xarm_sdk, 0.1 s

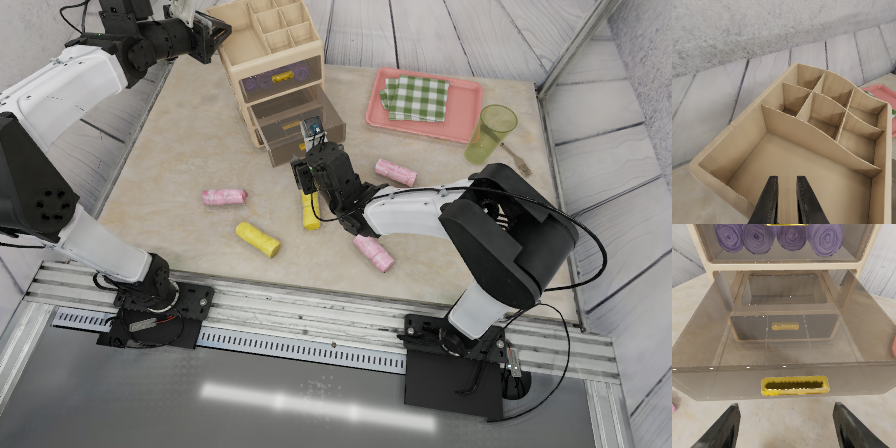R 324 35 131, 79 47 -40, 52 -86 1, 68. L 486 230 291, 83 -44 -35, -48 -88 -2, 13. Camera -102 -77 708, 42 6 -91, 14 -99 0
right.set_servo_cartesian([324.4, 34.9, 130.5, 178.5, -66.7, 32.6])
right.set_gripper_position(629)
left.set_servo_cartesian([485.6, 229.7, 291.0, -176.6, -69.6, -32.0])
left.set_gripper_position(118)

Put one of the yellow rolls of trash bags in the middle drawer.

right.set_servo_cartesian([281.0, 21.4, 135.3, 179.6, -57.5, 24.2])
right.set_gripper_position(632)
left.set_servo_cartesian([484.8, 231.5, 271.1, -180.7, -66.9, -27.1])
left.set_gripper_position(110)
